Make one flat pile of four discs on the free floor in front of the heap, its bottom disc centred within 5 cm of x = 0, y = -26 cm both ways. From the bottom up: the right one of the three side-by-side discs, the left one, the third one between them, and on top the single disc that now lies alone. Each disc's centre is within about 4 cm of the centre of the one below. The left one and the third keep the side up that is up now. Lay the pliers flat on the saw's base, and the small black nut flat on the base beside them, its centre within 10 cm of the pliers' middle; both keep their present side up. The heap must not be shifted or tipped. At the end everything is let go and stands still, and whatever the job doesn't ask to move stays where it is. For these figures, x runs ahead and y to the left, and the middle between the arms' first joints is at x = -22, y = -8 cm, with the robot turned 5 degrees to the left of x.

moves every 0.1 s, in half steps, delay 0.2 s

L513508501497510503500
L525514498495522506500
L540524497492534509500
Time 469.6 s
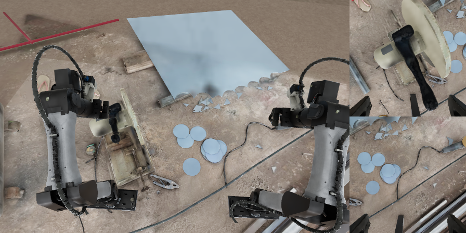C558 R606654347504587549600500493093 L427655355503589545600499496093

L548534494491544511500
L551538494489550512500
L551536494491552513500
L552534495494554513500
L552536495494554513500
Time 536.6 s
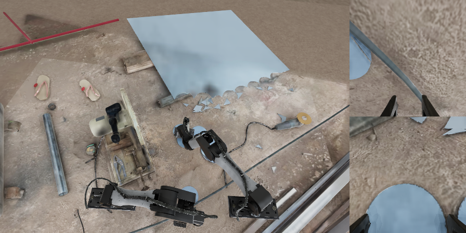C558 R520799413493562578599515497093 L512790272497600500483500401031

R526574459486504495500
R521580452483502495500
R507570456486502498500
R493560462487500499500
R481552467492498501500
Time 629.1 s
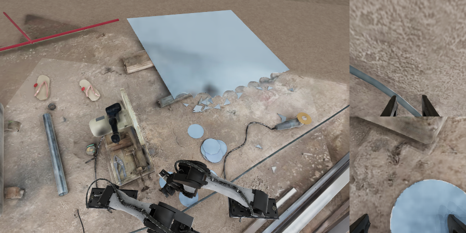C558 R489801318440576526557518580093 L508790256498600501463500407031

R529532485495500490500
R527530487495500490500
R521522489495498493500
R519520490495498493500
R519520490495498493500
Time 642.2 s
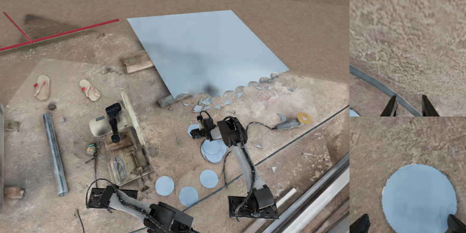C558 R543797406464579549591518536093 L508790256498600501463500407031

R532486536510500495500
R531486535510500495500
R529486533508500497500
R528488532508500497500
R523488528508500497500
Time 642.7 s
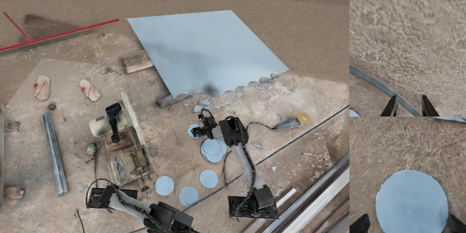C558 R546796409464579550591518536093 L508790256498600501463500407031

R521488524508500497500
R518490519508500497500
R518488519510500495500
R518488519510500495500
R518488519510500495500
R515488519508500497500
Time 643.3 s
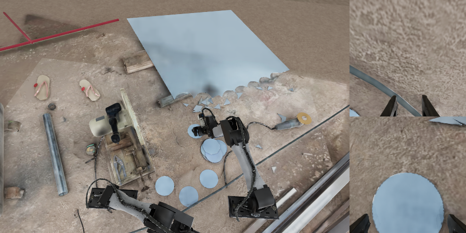C558 R547796411464578550591519536093 L508790256498600501463500407031

R512490516508500497500
R505490512505500497500
R501492508
R498494506
R498494506
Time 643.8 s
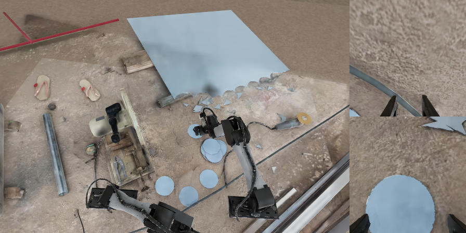C558 R549796412465578553591516537093 L508790256498600501463500407031

R496494505
R496494505
R496494505
R499494504
R499496504
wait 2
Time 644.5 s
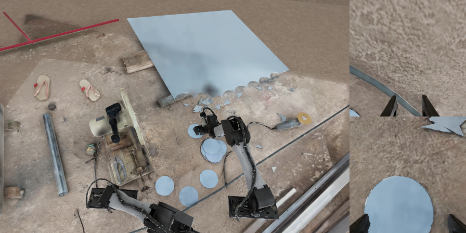C558 R549795413466577553592515537093 L508790256498600501463500407031

hold
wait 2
R500514503499492502500
R498530506499484502500
R496542502499484502500
R503558484493488499500
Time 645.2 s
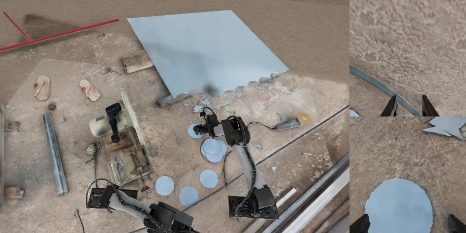C558 R548794415465576554591515538093 L508790256498600501463500407031

R506566466489494498500
R505560467490496499500
R503546476493496499500
R500536482494496500500
R501534477492496501500
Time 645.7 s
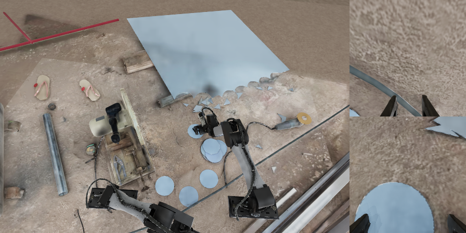C558 R548800416463576553590515542093 L508790256498600501463500407031

R503540466489498501500
R501552450484498500500
R498562435479498500500
R491558434479498500500
R484550436480498501500
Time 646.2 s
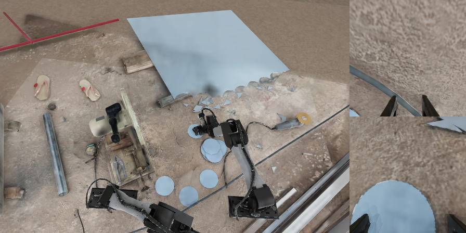C558 R548802416463577552589515542093 L508790256498600501463500407031

R473548434482496503500
R463548427482496503500
R455546424480496501500
R456546422479496503500
R467546426477496502500
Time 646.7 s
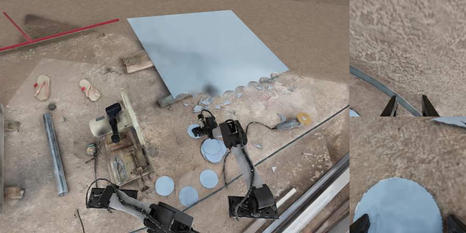C558 R546803414462576553589514543093 L508790256498600501463500407031

R471546427475496502500
R472546425475496502500
R469546423475496502500
R471546424473496503500
R469544423473496503500
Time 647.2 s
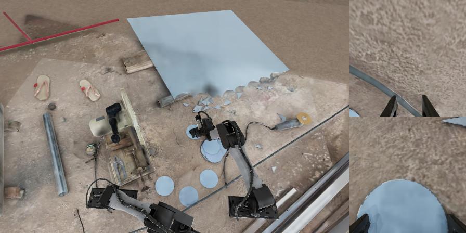C558 R542803413463575554589513543093 L508790256498600501463500407031

R469544423473494503500
R468546421472494502500
R474546424472494502500
R478546425472494502500
R482544429473494503500
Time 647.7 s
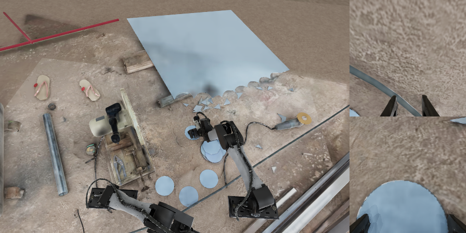C558 R540803412463575555589513543093 L508790256498600501463500407031

R485544429473494503500
R485546429473494503500
R485546429472494502500
R486542434475496502500
R490542438475496502500
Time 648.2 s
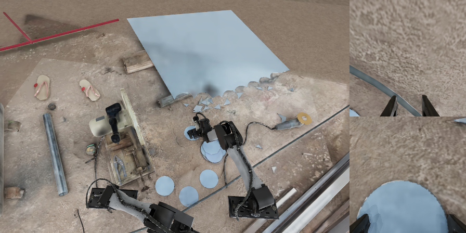C558 R538803411462575554589513543093 L508790256498600501463500407031

R495542442476496500500
R498542445477496499500
R498542445477496499500
R504540447479486500500
R508536451480476499500
R511532454481468497500
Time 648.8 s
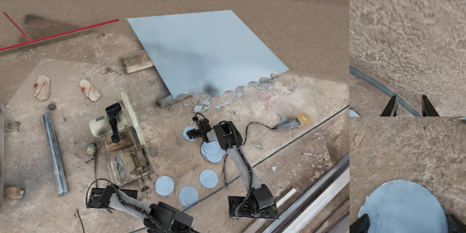C558 R537803410461575553589515544093 L508790256498600501463500407031

R516528461483464498500
R513530464484454500500
R511530467484448500500
R507532471487444499500
R507532474493444499500
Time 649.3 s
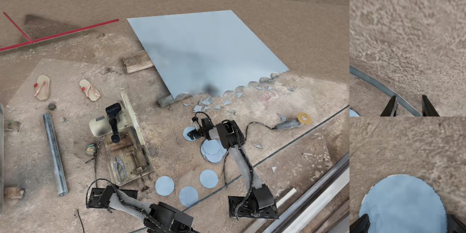C558 R537802408452577542579517558093 L508790256498600501463500407031

R508532478496446499500
R511530481497446497500
R513542464491462495500
R516554442485478492500
R512554428482490493500
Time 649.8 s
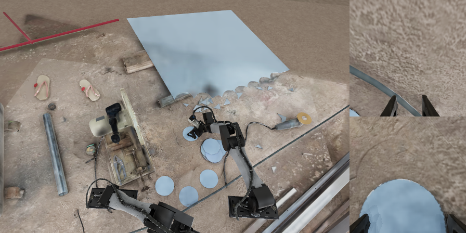C558 R534802410440576525557519580093 L508790256498600501463500407031

R509554426482494493500
R504552419480496493500
R500550415478498492500
R495550411478500492500
R494550413478500492500
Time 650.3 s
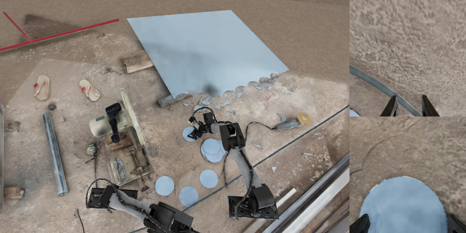C558 R534802408438575523551516585093 L508790256498600501463500407031

R494548415478502492500
R496548419478502492500
R497546418478502492500
R497546418479502490500
R497546418479502490500
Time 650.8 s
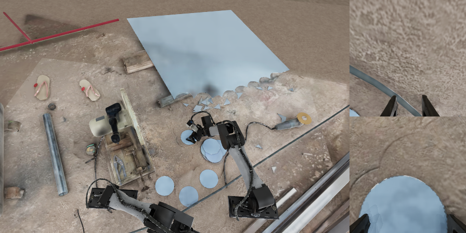C558 R531802401437575522550517585093 L508790256498600501463500407031

R496546419479502490500
R502546430479504490500
R505544433479504490500
R507544432479504490500
R507544429478502489500
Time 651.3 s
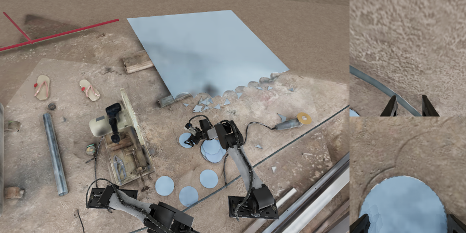C558 R528802396437575522550516585093 L508790256498600501463500407031

R510544434478502489500
R510544434478502489500
R510544434478502489500
R508544430477502490500
R511544435477502490500
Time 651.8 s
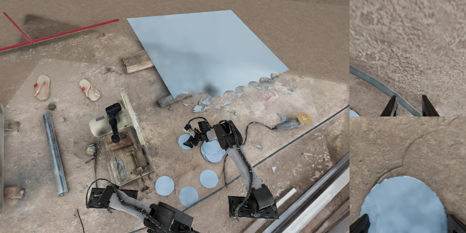C558 R526802393438575522550516585093 L508790256498600501463500407031

R513544440477502490500
R516544442477502490500
R516544442477502490500
R516544442477502490500
R516544442477502490500
R516544442477502490500
R516544442477502490500
R516544442477502490500
R516540448479492490500
R517534454481482491500
R516530461482474493500
R518526468487468497500
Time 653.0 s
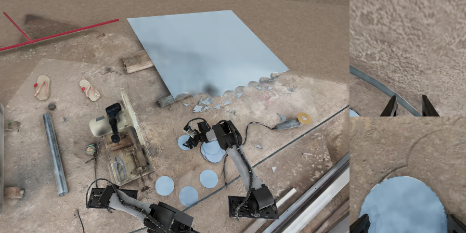C558 R525802392438576521549517586093 L508790256498600501463500407031

R515526476491462498500
R514526481493456499500
R512526484496454499500
R514526483498452499500
R523536464494466495500
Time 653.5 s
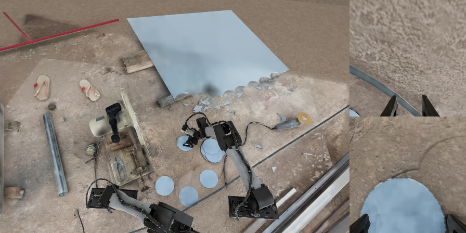C558 R523802392435576505530519593093 L508790256498600501463500407031

R529546451489482491500
R531546434485492490500
R531546428482496490500
R529544422481500489500
R526544422482500487500
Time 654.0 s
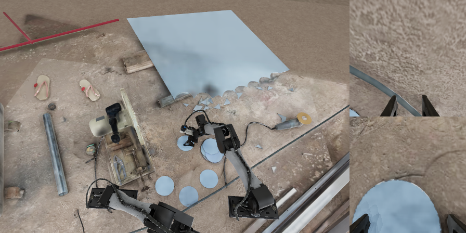C558 R522802392433575497514516598093 L508790256498600501463500407031

R524542420482502487500
R522542423483502486500
R520540422483502486500
R518540425483502486500
R518540425483502486500
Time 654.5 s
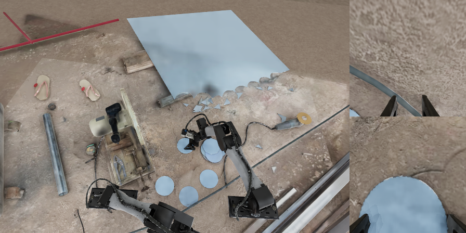C558 R523802385433574496513517598093 L508790256498600501463500407031

R519538426483502486500
R519538426483504486500
R519536426483504486500
R520536438485504484500
R521536439485502484500
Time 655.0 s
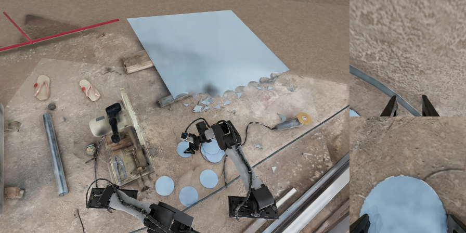C558 R522802379433574496513517598093 L508790256498600501463500407031

R522536442483502486500
R521536439482502484500
R522536442482502484500
R523534440482502484500
R523534438482502484500
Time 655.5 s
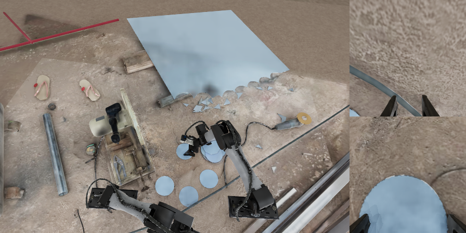C558 R522802375433574496513517598093 L508790256498600501463500407031

R523534435482502484500
R524534442482502484500
R525534450483502486500
R525534456483504486500
R524534454483504486500
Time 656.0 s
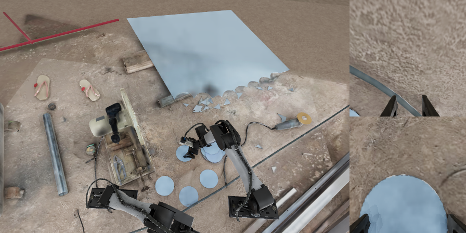C558 R521802372433574495512517598093 L508790256498600501463500407031

R525534456483502486500
R525534456482502484500
R525534456482502484500
R525534456482502484500
R525534456482502484500
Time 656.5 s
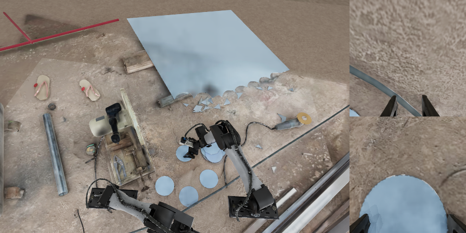C558 R521802372433574496513517598093 L508790256498600501463500407031

R521530460483492486500
R519526463485482487500
R515522468488472489500
R512520474492466493500
R508520478495460496500
R509520481497456497500
R507520482500452497500
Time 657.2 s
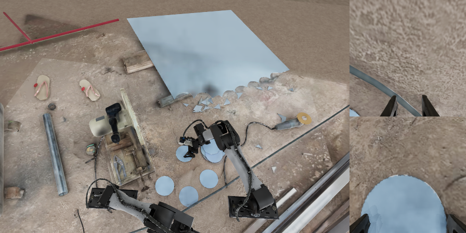C558 R521802372436576486502520598093 L508790256498600501463500407031

R509522481498448496500
R522530466497462492500
R535538454493478486500
R545538433488488484500
R546538429486494483500
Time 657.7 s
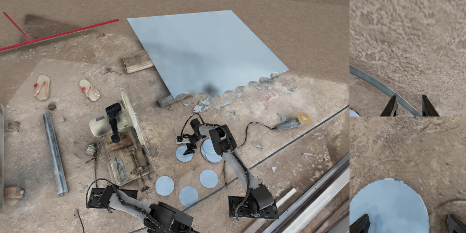C558 R518803375439575475478514596093 L508790256498600501463500407031

R546536429486496483500
R546536429487498481500
R545536433490500481500
R544534435490500481500
R542532436490500481500
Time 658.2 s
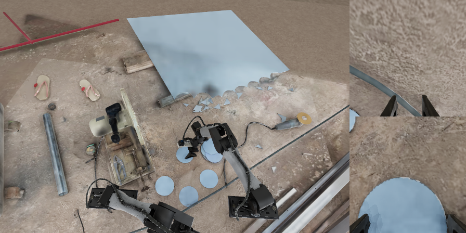C558 R520803368439574471474516595093 L508790256498600501463500407031

R541532441493500481500
R540532439493500481500
R540530439493500481500
R539530444493500481500
R539528444493500481500
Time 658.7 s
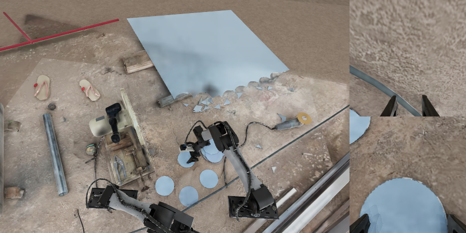C558 R522802360439573470474516595093 L508790256498600501463500407031

R537526445493500481500
R537526442492500482500
R537524442492500482500
R537522442493500483500
R536522444493500483500
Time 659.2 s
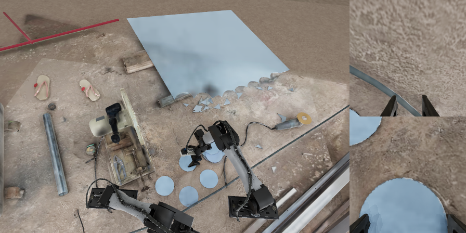C558 R524802354440574471474516595093 L508790256498600501463500407031

R535522451493500483500
R531522458493500483500
R530520463493500483500
R531520461492500482500
R533520460490500484500
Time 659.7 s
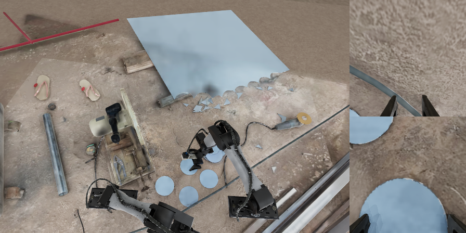C558 R526803349440574471474516595093 L508790256498600501463500407031

R533518460490500484500
R531518461490500484500
R529518467492500482500
R527518473493500483500
R527520476493500483500
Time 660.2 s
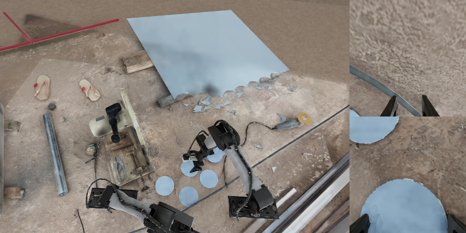C558 R526802346440574470474517595093 L508790256498600501463500407031

R527520476493500483500
R527520476493500483500
R527518476493500483500
R527518476493500483500
R527518476493500483500
R512510492497500492500 L500502516504490501500
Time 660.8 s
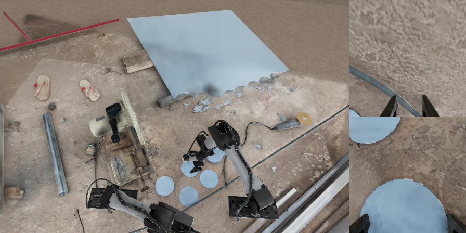C558 R526802346440574470474516595093 L508790256498600501463500407031

R498502509500500500500 L501504530510480501500
R497492513 L500508548516466500500
R497482519 L502512565521456500500
R499462520 L498514575524450500500
R499442523 L495516578527448500500
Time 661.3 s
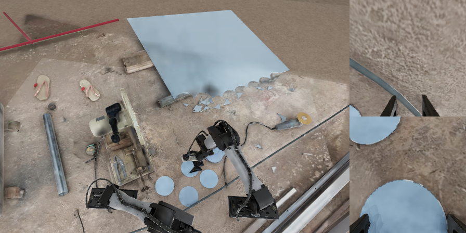C558 R526802345440574470473517595093 L509791259498600504471503404031

R503446524497510492460 L491514577528446498500
R506458529493522481460 L493514578528446498500
R510476528490530472476 L493512578528446495500
R517488520486534467500 L491512580529446494500
R521492518486538464500 L490510581531446492500
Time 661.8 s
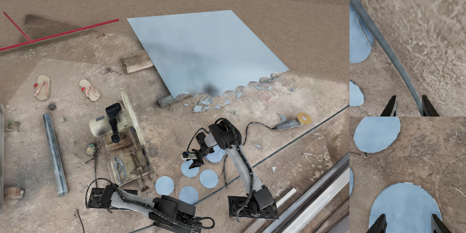C558 R526796346442575469479523595054 L509792272497599517502517401031

R521490524489540464500 L490510579531448492500
R522488530492542464500 L491508580532448491500
R521486534495542464500 L490508581532448491500
R519486536496544465500 L488506580530448489500
R521486534496544465500 L486506580532448488500
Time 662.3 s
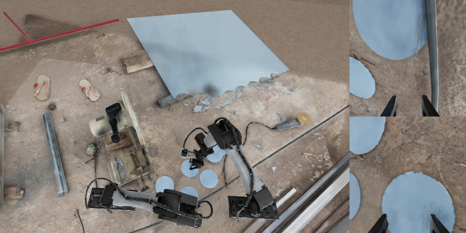C558 R529797344452583471506537593051 L509794285495595530534530411031

R521486534499546465500 L484504579532450488500
R521486534501546466500 L484504579533450486500
R522484535503546466500 L484502579534450485500
R521484537505548467500 L484502579533450484500
R521484540506548468500 L484500579534452482500
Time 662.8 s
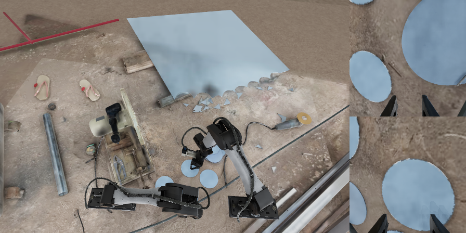C558 R533797344464590475538539584051 L509795297492591542562537431031

R520482541508548470500 L483500578534452482500
R518482543512550471500 L484500576536454481500
R520482541512550471500 L487498576534454479500
R520482541515550471500 L485496575535454478500
R519480546517550472500 L485496575535456475500
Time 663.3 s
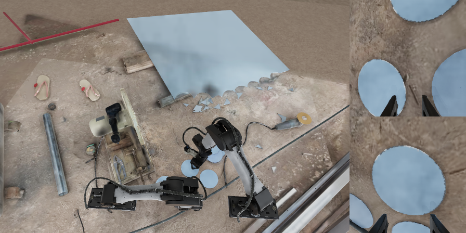C558 R537796343476595480566531568051 L508796310489584553583537459031

R520480544518550473500 L485496575535456475500
R519478546520550475500 L485496572535458475500
R516480546521544479500 L488496572536458473500
R513480546520538483500 L489494567536460473500
R509480545519528487500 L488494550530470481500
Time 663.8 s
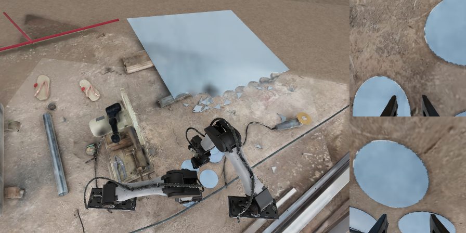C558 R541795343489598486587516547051 L507796322485576563595528489031

R505480546518518492500 L487494545526474483500
R502480544517510496500 L487494539523478486500
R499482544515504498500 L487496539523480486500
R499482541515502498500 L487496536521482489500
R497482543515500498500 L485496527517488493500
